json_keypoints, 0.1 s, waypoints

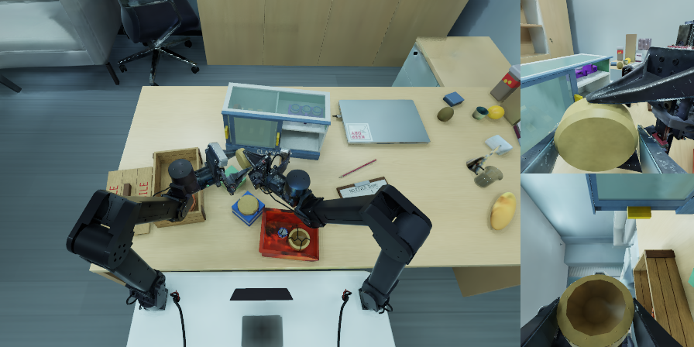R 348 54 185, 67 75 0, -1 1 -100, 66. L 349 65 183, 50 -87 0, -87 -50 1, 66. Camera -113 30 866, 52 -2 -85, 0 -100 2
{"right": {"points": [268.1, -35.8, 185.1, 348.5, 53.4, 227.8, 347.7, 53.9, 142.1]}, "left": {"points": [289.3, 168.6, 183.2, 311.8, 43.0, 183.3, 386.6, 86.1, 182.8]}}

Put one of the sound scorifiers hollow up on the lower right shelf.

{"right": {"points": [267.8, -35.2, 184.2, 348.2, 54.3, 219.1, 347.0, 54.6, 147.4]}, "left": {"points": [289.1, 168.3, 183.6, 306.1, 39.5, 182.6, 392.3, 89.5, 182.1]}}
